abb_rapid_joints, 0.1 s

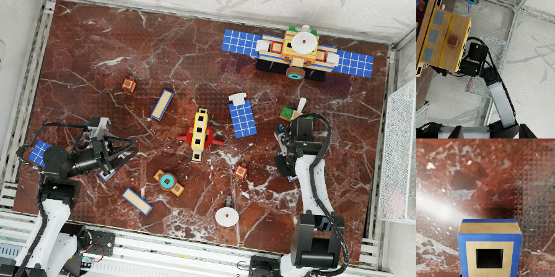R joints 5 105 67 -53 0 -25, 313 -279 34, -1 0 -100, 49 -87 0, 31. L joints 1 61 24 29 65 -102, 270 159 238, 44 -90 -5, 30 10 95, 39. Camera 126 -62 1361, 17 3 -98, 15 -99 0
T_ROB_R: MoveAbsJ [4.6,104.7,66.7,-52.8,0.4,-24.9], vmax, fine, tool0;
T_ROB_R: g_MoveTo 30.8;
T_ROB_L: MoveAbsJ [1.2,60.6,24.2,28.9,64.9,-102.1], vmax, fine, tool0;
T_ROB_L: g_MoveTo 39.0;

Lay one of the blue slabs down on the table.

T_ROB_R: MoveAbsJ [5.1,104.9,66.2,-52.3,0.5,-25.0], vmax, fine, tool0;
T_ROB_R: g_MoveTo 0.0;
T_ROB_L: g_MoveTo 38.6;
